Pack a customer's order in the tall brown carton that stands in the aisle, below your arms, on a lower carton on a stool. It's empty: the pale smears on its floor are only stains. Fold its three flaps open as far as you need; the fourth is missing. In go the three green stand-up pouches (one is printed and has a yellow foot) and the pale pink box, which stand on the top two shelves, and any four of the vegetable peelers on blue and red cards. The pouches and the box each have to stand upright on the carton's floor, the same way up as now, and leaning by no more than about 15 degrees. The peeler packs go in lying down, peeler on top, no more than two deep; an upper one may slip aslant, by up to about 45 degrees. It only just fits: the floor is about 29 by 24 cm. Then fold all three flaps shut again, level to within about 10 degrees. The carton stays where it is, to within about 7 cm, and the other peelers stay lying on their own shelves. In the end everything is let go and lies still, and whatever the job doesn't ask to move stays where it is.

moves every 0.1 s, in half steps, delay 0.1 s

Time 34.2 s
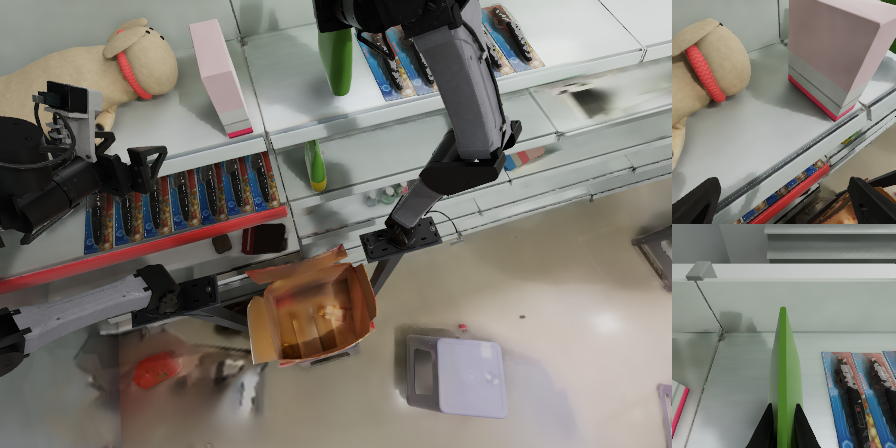C568 R500581382476548585596499528011 L420605328525547585596501471092

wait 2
R496488472503488503490
R496474444508476509490
R498468430510472509490
R504464418511466514490
R502466417511464514490
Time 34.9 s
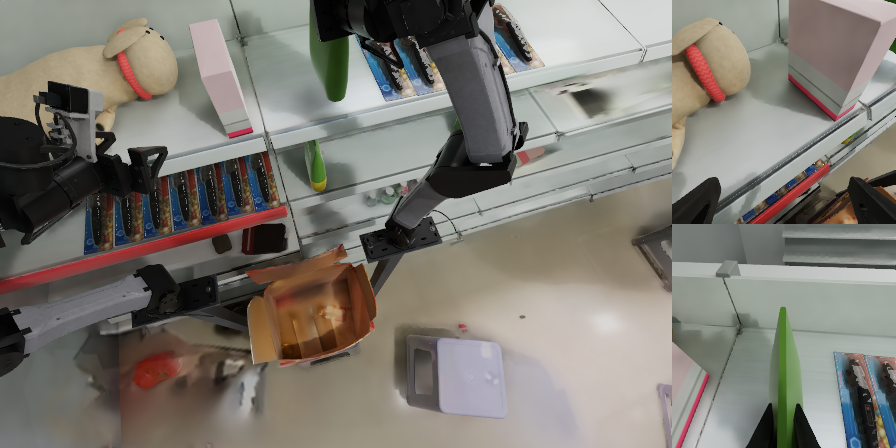C568 R498577372462544582591502541011 L420605328525547585596501471092

R498480437508470509490
R488488436506468508490
R479494431504464507490
R479496444505470506490
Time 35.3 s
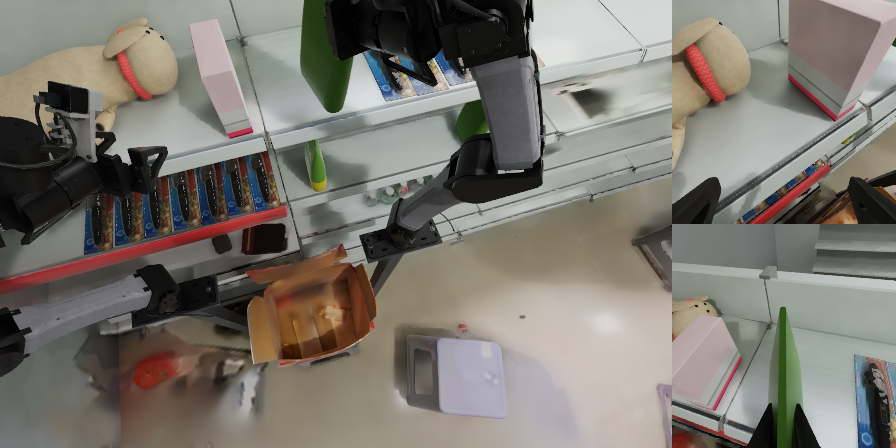C568 R496576360444540573580504560011 L420605328525547585596501471092

R483494445503470509490
R482496440503468511490
R484496449503474509490
R479498444503472511490
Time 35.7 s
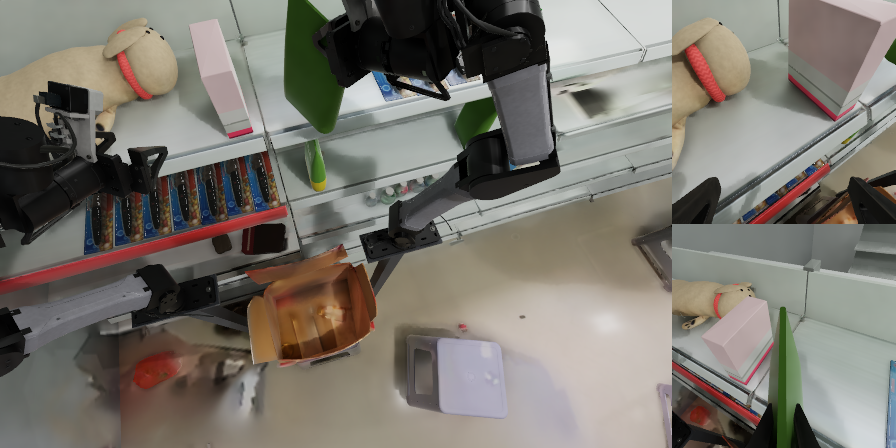C568 R493577349430539559566505575011 L420605328525547585596501471092

R476502442500472513490
R476504447501476511490
R474502446498478514490
R471504445497480516490
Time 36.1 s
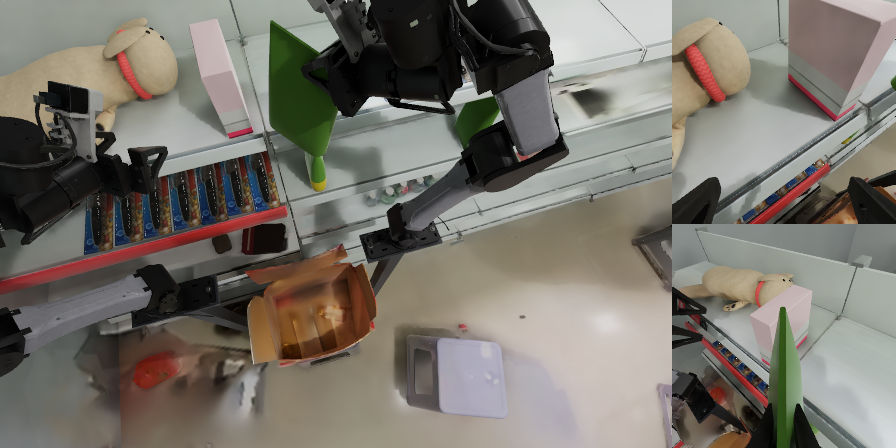C568 R489580338420538546551504586011 L420605328525547585596501471092

R467510438497478518490
R465514437497482518490
R464516439497486518490
R464516441494490519490
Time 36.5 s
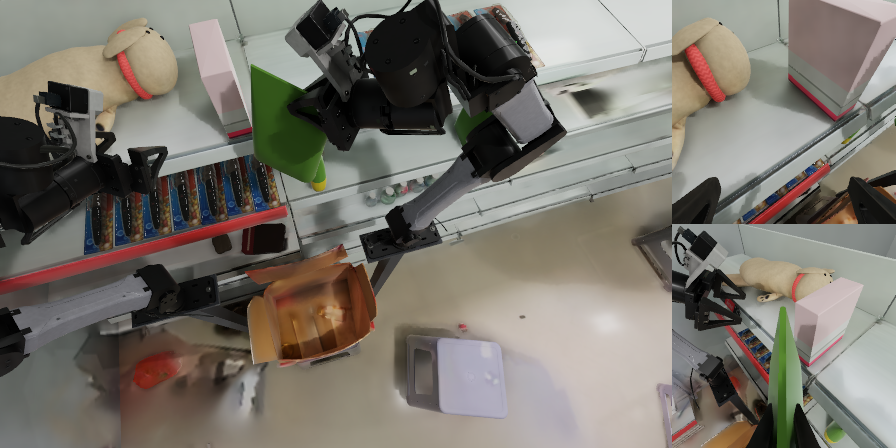C568 R483586326412537531534503594011 L420605328525547585596501471092

R472506460493496517490
R475512465495500517490
R476518468495502517490
R473536456498500514490
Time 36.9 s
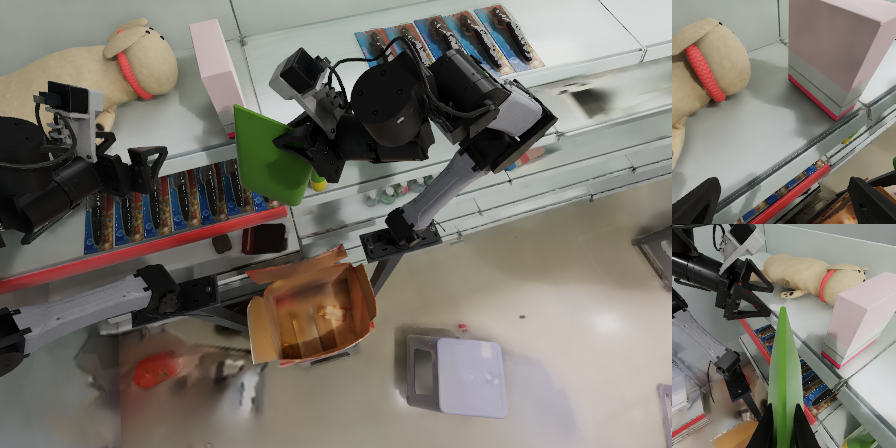C568 R479593317409535524527503596011 L420605328525547585596501471092

R478524468496502513490
R480524471496504513490
R481528471495506515490
R481540465498504514490
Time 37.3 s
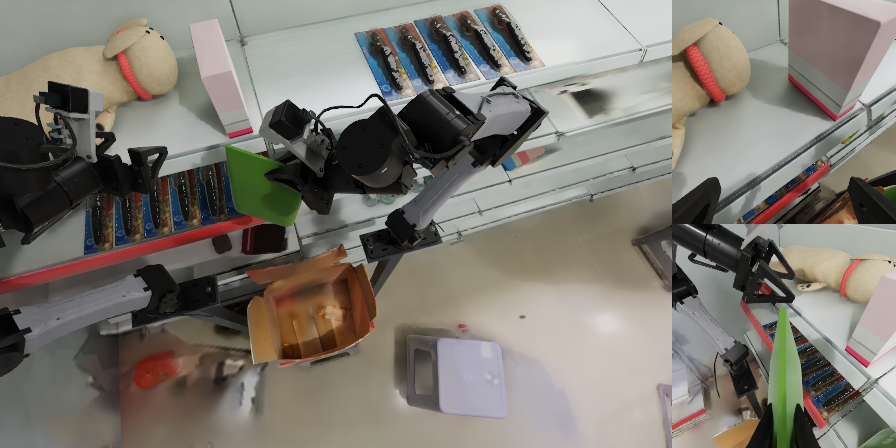C568 R475601309408534521522500597011 L420605328525547585596501471092

R485530474497506511490
R486530477496506513490
R488532478493508515490
R486550469497506511490
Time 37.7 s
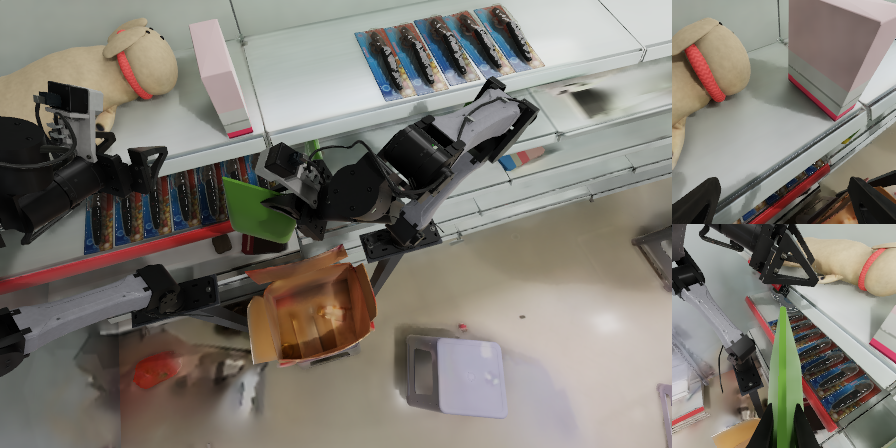C568 R472611303408533519520498598011 L420605328525547585596501471092

R490536476495506511490
R492536479494506513490
R490542476492506512490
R490558470495504509490
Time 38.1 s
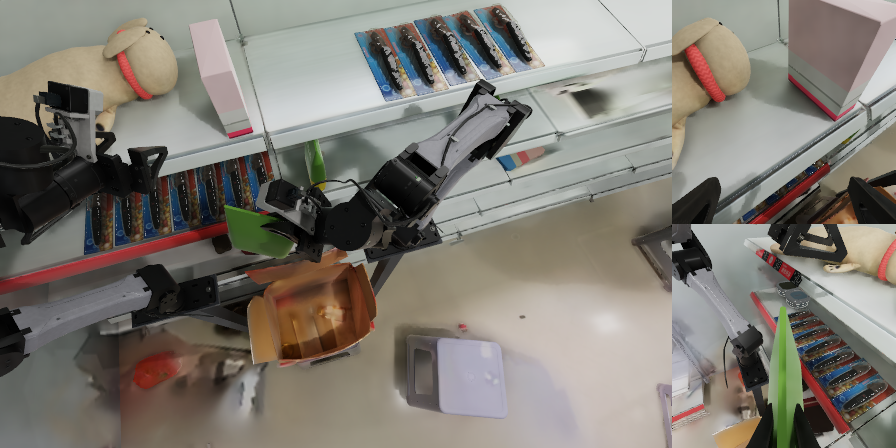C568 R470621297407532517517496599011 L420605328525547585596501471092

R492542477493504508490
R492542477493504508490
R492550472493504508490
R493568467494502507490
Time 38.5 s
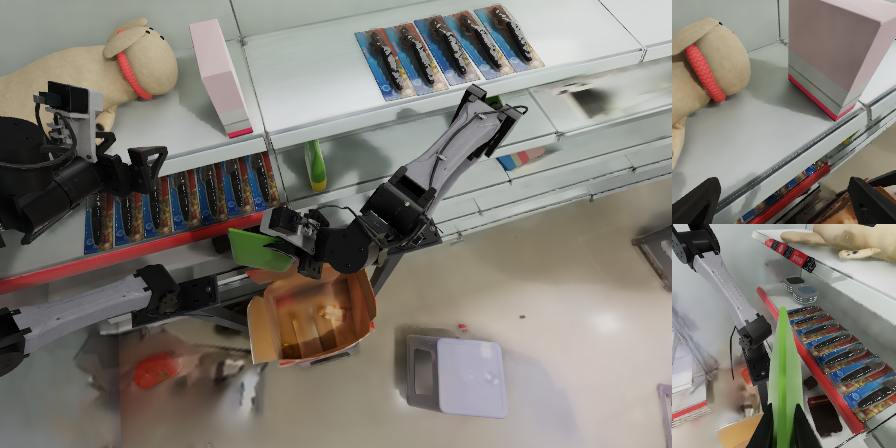C568 R470630292406532514514497599011 L420605328525547585596501471092

R494556473494504505490
R495552475494502507490
R495552474492502506490
R497566470493500504490
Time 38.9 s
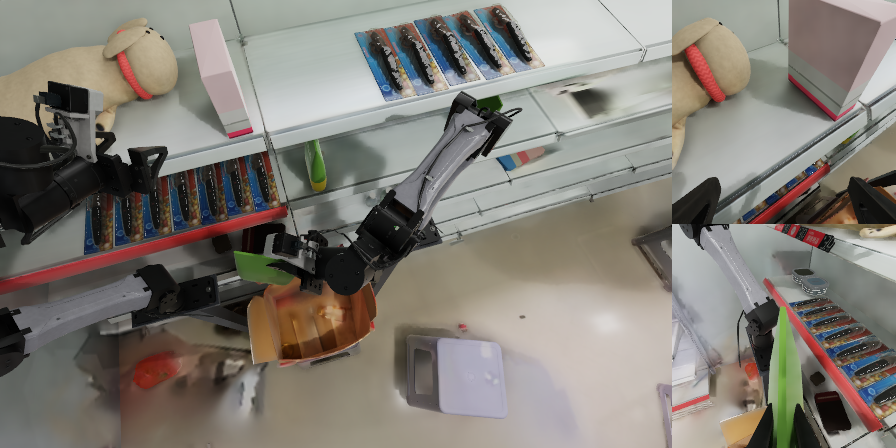C568 R470642287406532511510497599011 L420605328525547585596501471092

R497556476495500503490
R499556475493500502490
R500558471491498503490
R500572465492494500490
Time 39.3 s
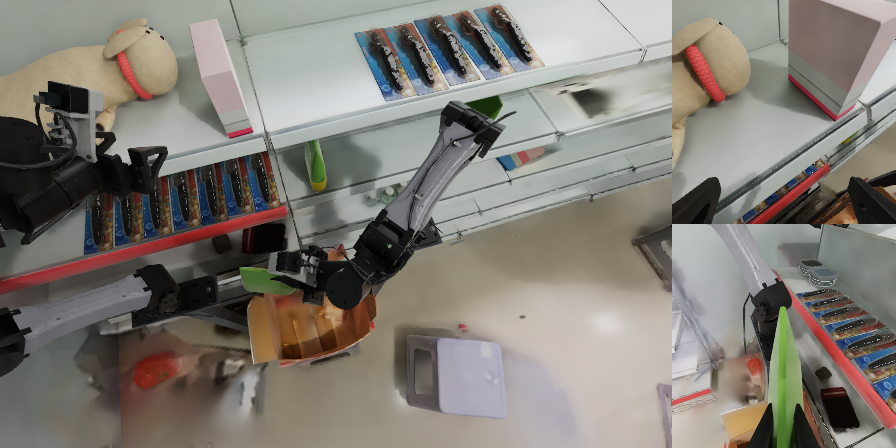C568 R470653283406534508507496600011 L420605328525547585596501471092

R502562473494496500490
R502560471492494498490
R502560465490492497490
R504576459491490495490
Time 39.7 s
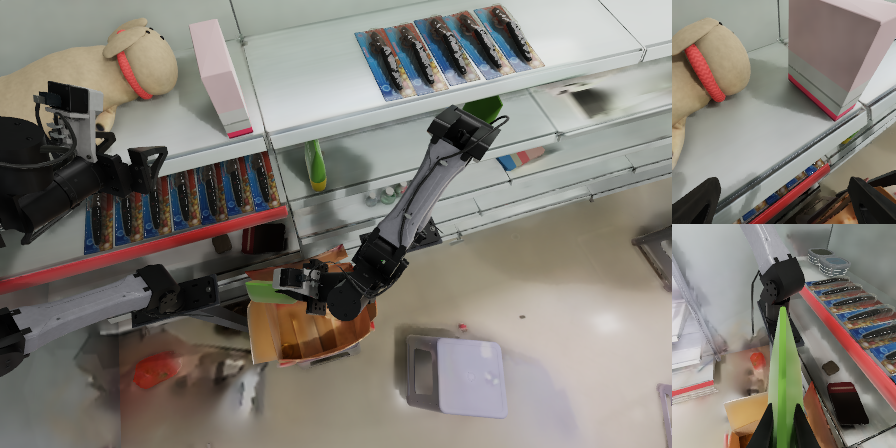C568 R470664279407536505503495600011 L420605328525547585596501471092

R504566468493492496490
R505566468493490494490
R504564466491490495490
R505576462492488493490
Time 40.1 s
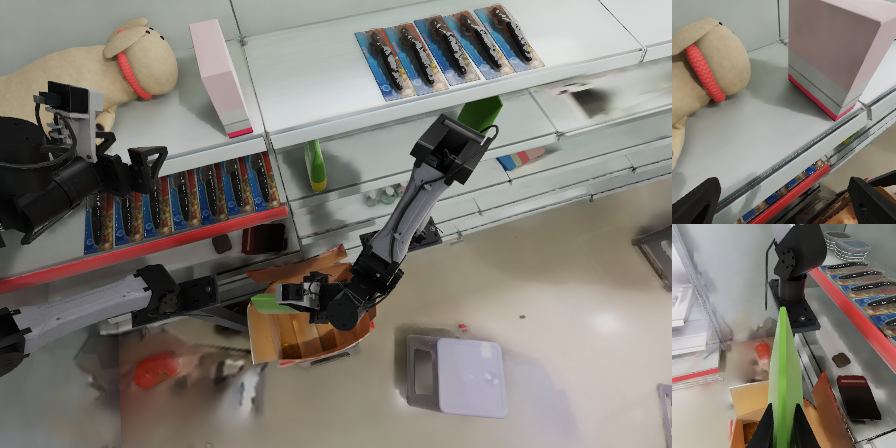C568 R470675275409541500497494600011 L420605328525547585596501471092

R507566469494490492490
R509566469494490492490
R508564467492488493490
R508582465493486489490
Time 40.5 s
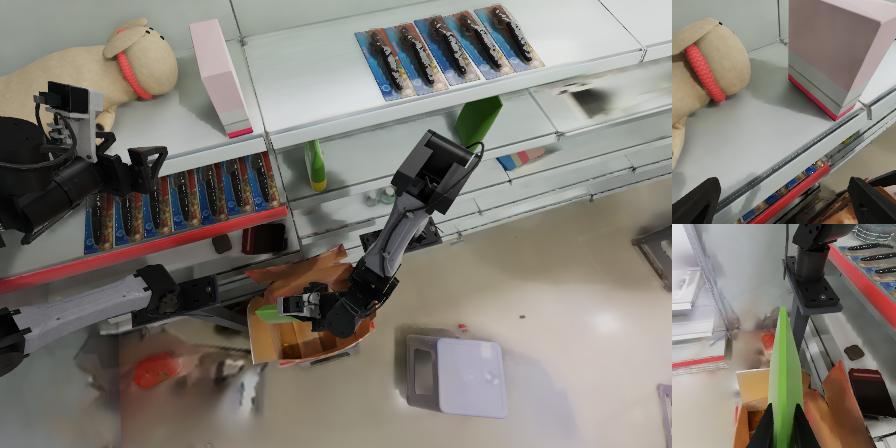C568 R471686270411545494491494599011 L420605328525547585596501471092

R510570474495488490490
R511568472495488490490
R507566469492488491490
R509578469495486490490
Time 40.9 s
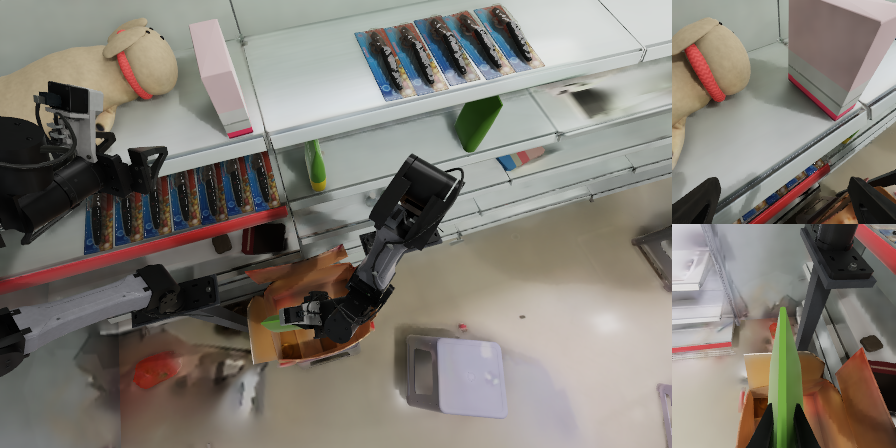C568 R472699267415551489484494599011 L420605328525547585596501471092

R510568474497488491490
R506554475493488494490
R501542475492490498490
R501540477492490498490
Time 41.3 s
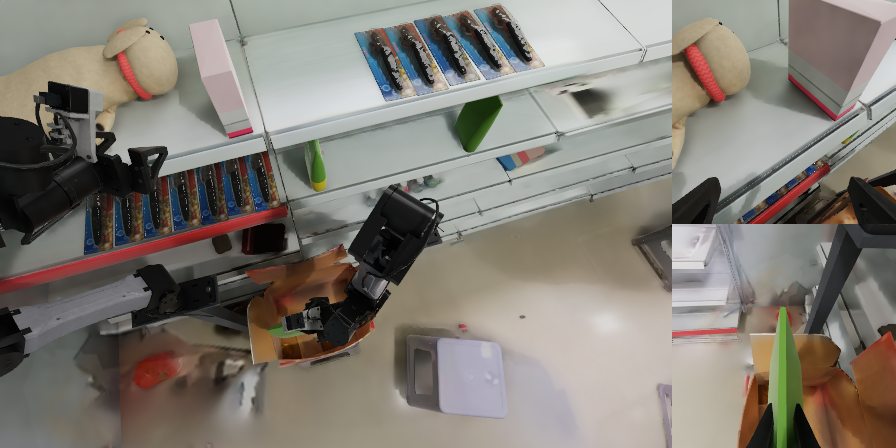C568 R474710264419556484478496597011 L420605328525547585596501471092

R499536481494492498490
R497526482494494498490
R495520482496494501490
R494516484
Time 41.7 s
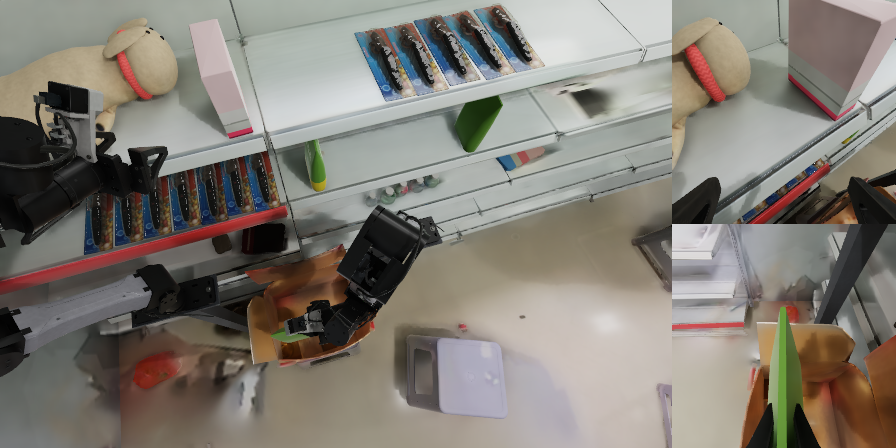C568 R475715263421558480474497597011 L420605328525547585596501471092

R494518486498496499490
R495518488
R495520488499496498490
R497518491
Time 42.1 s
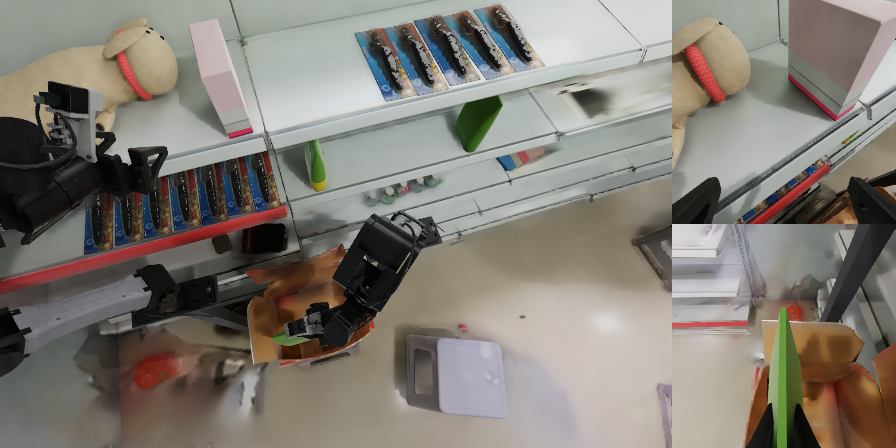C568 R474718261422558479473499596011 L420605328525547585596501471092

R498514493
R497508497
R495506496
R495506496
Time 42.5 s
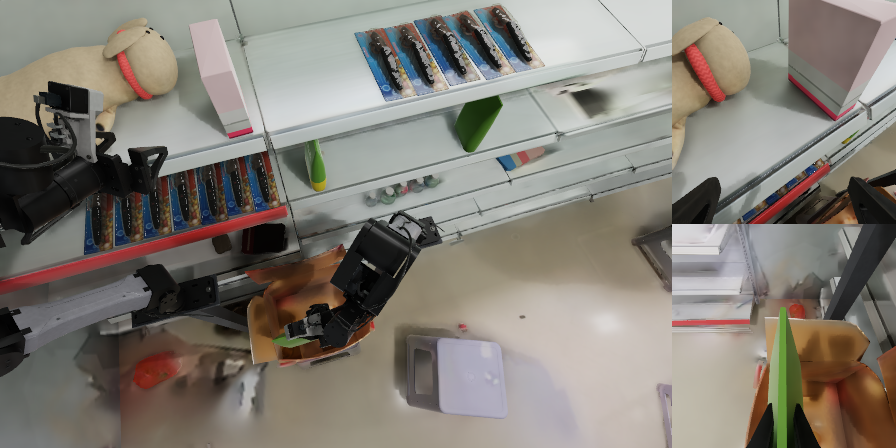C568 R475719261422559477471499596011 L420605328525547585596501471092

R496506499
R496506499
R498504501
hold
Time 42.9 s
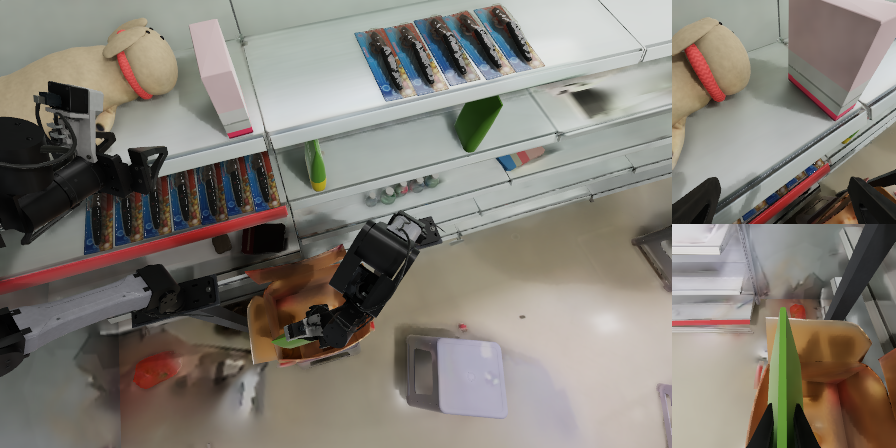C568 R475719260422559477471499596011 L420605328525547585596501471092

hold
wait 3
R498524499 L519502506502494499500
R496548499 L541504510505488497500
R494568500498500499490 L555506519509480498500
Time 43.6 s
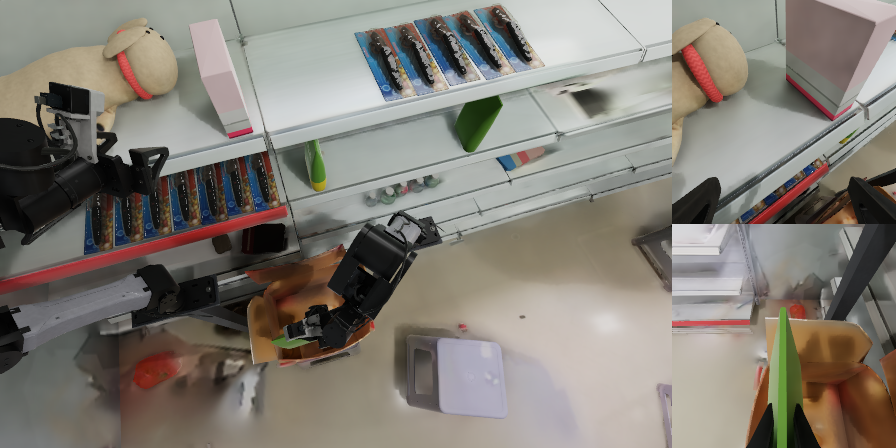C568 R474723260422559478472499596011 L425605327530546583594499467092

R494570500 L546508535510464501500
R491562495493500502490 L538506541513456500500
R489554488490500505490 L535500538516456496500
R489552486490498505490 L538494532518460495500
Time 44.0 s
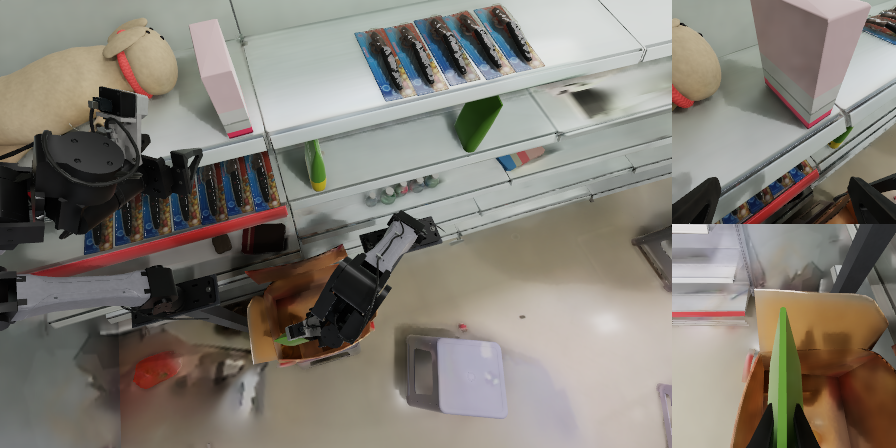C568 R473737261423560479472498596011 L436608330521546586597502475092

R490554491491498503490 L541492531521462494500
R490556493491500502490 L543490532521462494495
R491558495493500502490 L545484530523464492495
R493558494493500502490 L548478529524466490500
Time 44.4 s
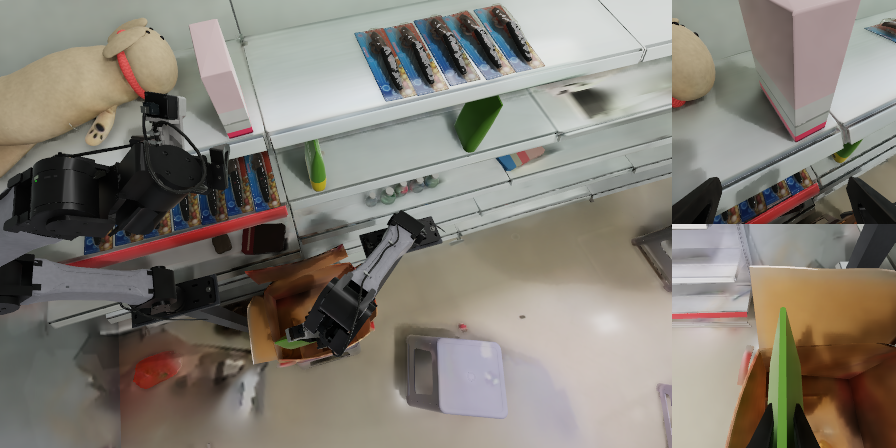C568 R471748260423559477472501596011 L446612334508543590599507488087

R495558496494498500490 L546470527524468489500
R497558497494498500490 L547468525526468489500
R494556498494500500490 L547474523525470493500
R497556497494500500490 L524478516521476498500
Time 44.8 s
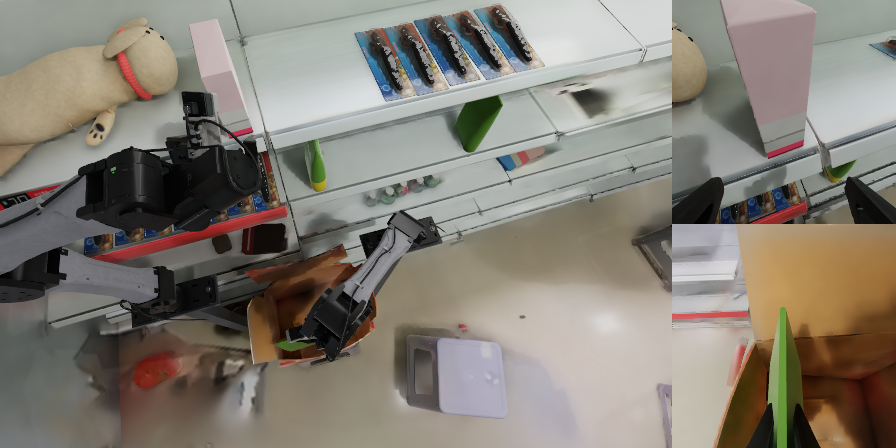C568 R470758260422558476472503596011 L456612337499536593600502500087

R497556497492498500490 L502478509517482499500
R496556499492498498490 L484474504515488500500
R498556499492500498490 L484470504515490500500
R499554498492500498490 L489472503512492502500
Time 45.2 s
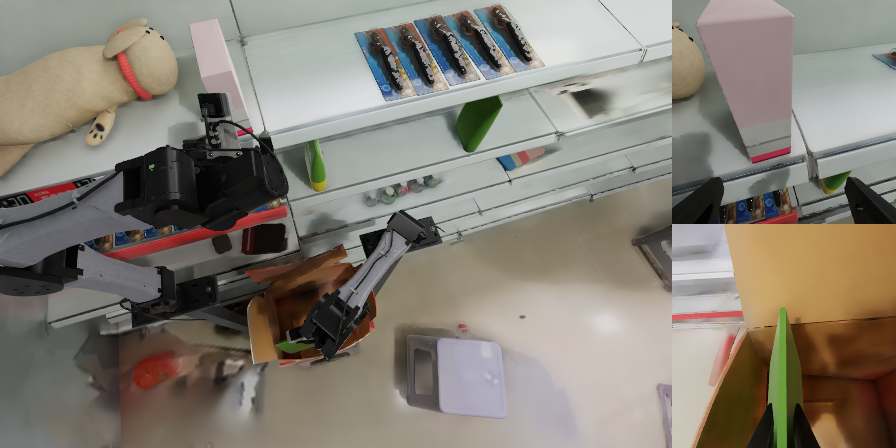C568 R469768259422557474472505596011 L458612338495534594600500505087

R499548496492500498490 L489474503511494503500
R502534499494500498490 L491480502509494505500
R502526501495500496490 L496492501507496506500
R502524501495500496490 L499496502505498506500
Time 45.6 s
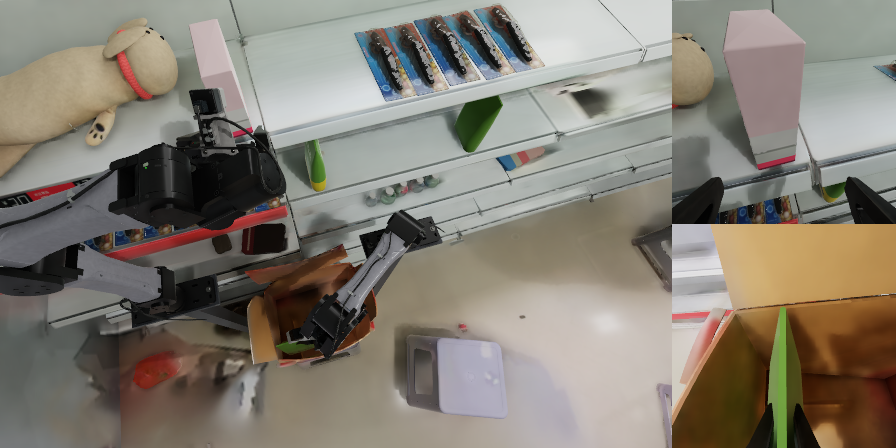C568 R468775259422557473471507596011 L457609338493530595600500507087

R500524500493500496490
R503520503495500496490
R505520504
R506518502 L502504501
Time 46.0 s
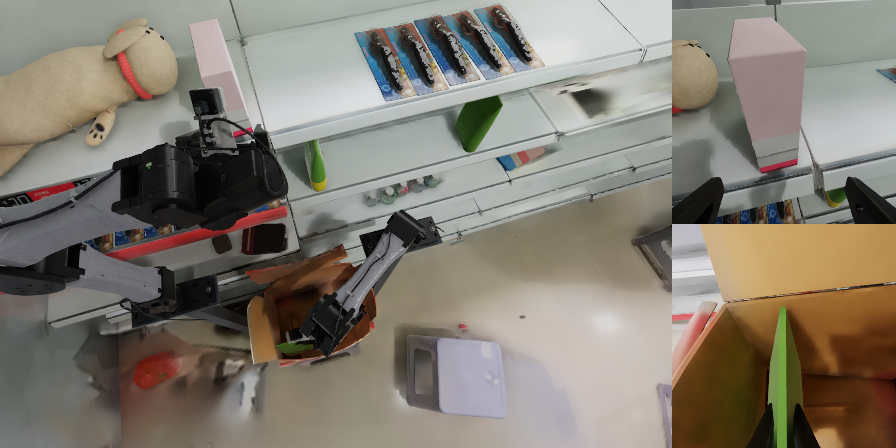C568 R467778259422556472471508595011 L456608338492529595600501508087

R504520499495500496490 L502504501
R504520501495500496490 L502504501
R506518502495500496490 L502504501
R507514504 L500504500
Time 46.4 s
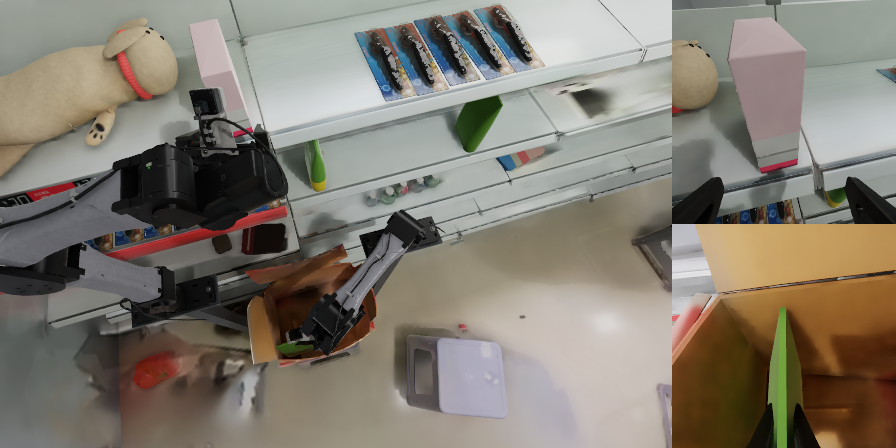C568 R466781258422556471471509595011 L456608338492529595600501508087

R508506502 L500504500
R506502502 L500504500
R506502502 L500504500
R506500500 L500504500
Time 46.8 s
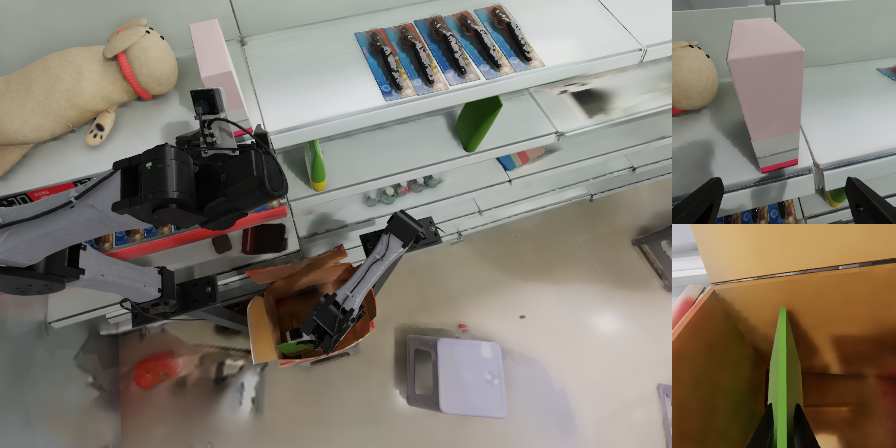C568 R467782258423556471471510595011 L456608338492529595600502508087

R506500502
R504500501
R506500502
R503500503
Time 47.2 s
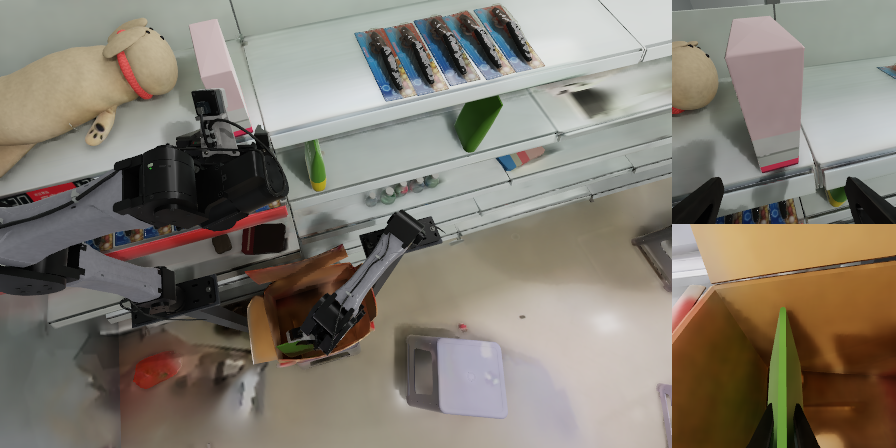C568 R467782258423556470471511595011 L456609338492529595600503508087

R503500503
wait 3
R502506501 L495504524499490498500
R502510501 L490506547499478498500
R502508501502500499533 L487508563499472498500
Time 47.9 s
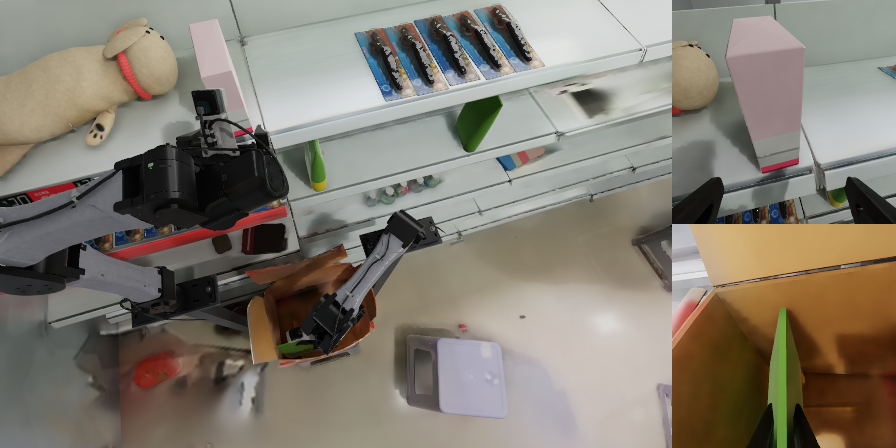C568 R467782258423556470471512595011 L455610341488529595599504511087

R501508502502500499533 L487504569499470498500
R501508502502500499525 L486498561500476494490
R505514504506500495500 L483492557501480490490
R507516506507500496500 L482492553499484489489
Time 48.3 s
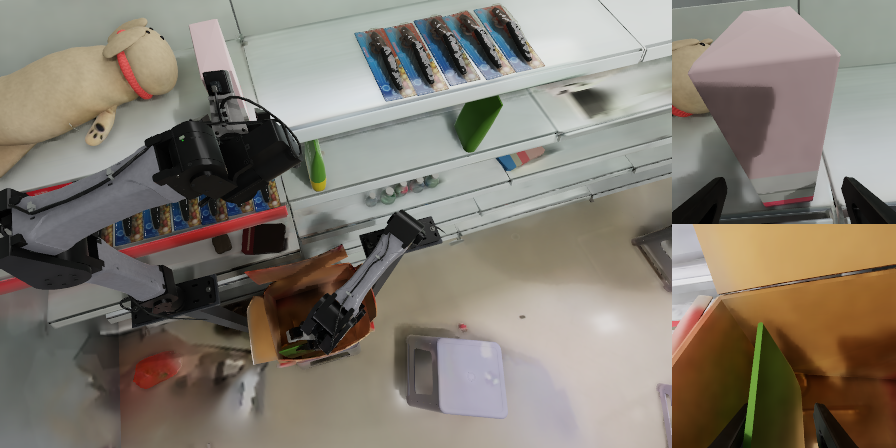C568 R467780257422554468471514595043 L452612351474529592596506526078

R506518508508500494500 L488492555498486491494
R506514508508500494500 L499494539498492493490
R506510508508500494500 L506496523498498493493
R506500508508500494500 L510496509500502494488
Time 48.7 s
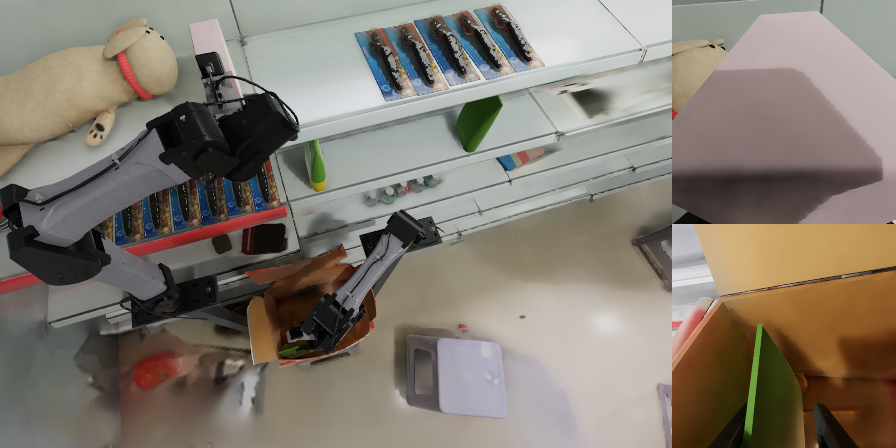C568 R467780258422554468471514595043 L450612357468530590595504532066

R506490508508500494500 L508492507500502494491
R503472503506500495500 L507494506499500496488
R498456499 L505494506499500496493
R490434497 L503494505499500496460
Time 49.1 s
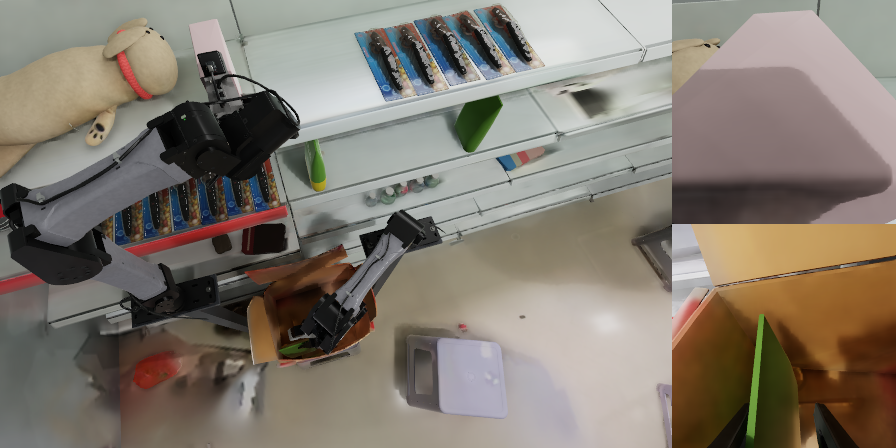C568 R469780260423557470471512595043 L451611358469530590595503531051

R485422500 L501498504499500498460
R484408510504502501500 L501498502501500498460
R483400514505502504500 L501500502500500500460
R483392514509502505500 L502500501500500500460
